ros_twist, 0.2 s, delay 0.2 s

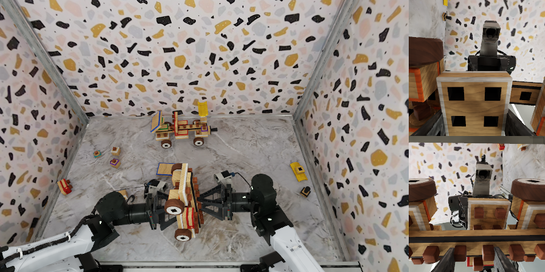R 157 -81 256, 2 100 -5, -15 -5 -99, 45. L 148 -8 234, 11 -99 -3, 21 -1 98, 63. Camera -118 -107 907, 63 2 -77, 0 -100 -3

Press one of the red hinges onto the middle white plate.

right_twist: {linear: {x: 0.000, y: 0.000, z: 0.000}, angular: {x: 0.00, y: 0.00, z: 0.00}}
right_gripper: {position: 0.000}
left_twist: {linear: {x: 0.000, y: 0.000, z: 0.000}, angular: {x: 0.00, y: -0.01, z: 0.00}}
left_gripper: {position: 0.022}
